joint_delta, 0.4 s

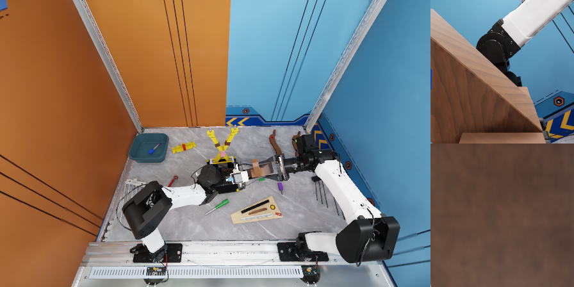R joints 4 75 69 -60 -57 77, 260 -142 242, 15 85 -50, -81 -19 -56, 56. L joints -51 96 49 71 38 20, 205 -110 319, -2 -95 32, -82 -17 -55, 33. Camera -129 51 876, 64 1 -76, 0 -100 -1

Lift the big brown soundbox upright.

R474507521422489437501 L499500500500500501467
